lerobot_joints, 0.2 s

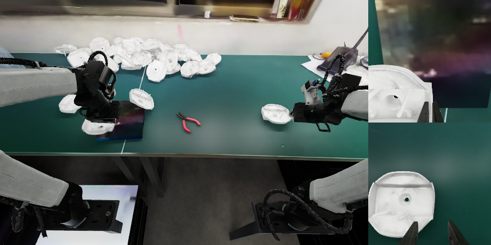R joints -25 88 44 -11 -12 -16, 347 -434 70, 60 -5 -80, -9 -100 0, 37. L joints -8 88 55 -43 -4 -12, 304 278 74, 25 4 -97, 8 -100 -2, 5. Camera -86 3 563, 62 1 -79, 1 -100 0
{"right_j1.pos": -25.0, "right_j2.pos": 87.9, "right_j3.pos": 44.2, "right_j4.pos": -10.9, "right_j5.pos": -12.1, "right_j6.pos": -16.1, "right_grip.pos": 39, "left_j1.pos": -8.4, "left_j2.pos": 87.5, "left_j3.pos": 54.9, "left_j4.pos": -43.4, "left_j5.pos": -4.2, "left_j6.pos": -12.3, "left_grip.pos": 5}

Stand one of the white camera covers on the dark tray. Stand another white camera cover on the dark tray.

{"right_j1.pos": -25.7, "right_j2.pos": 86.9, "right_j3.pos": 44.9, "right_j4.pos": -11.7, "right_j5.pos": -12.8, "right_j6.pos": -16.2, "right_grip.pos": 41, "left_j1.pos": -8.8, "left_j2.pos": 88.7, "left_j3.pos": 54.5, "left_j4.pos": -41.5, "left_j5.pos": -4.4, "left_j6.pos": -12.8, "left_grip.pos": 0}
